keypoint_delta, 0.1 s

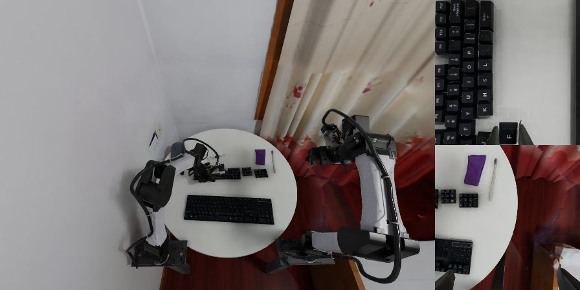R 396 564 405, -3 89 46, 100 1 4, 92. L -40 834 473, 51 86 1, 1 1 -100, 16. Camera 883, -1 76 65, 100 2 0

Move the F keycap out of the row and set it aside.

R500500500 L499513497495503501495504492
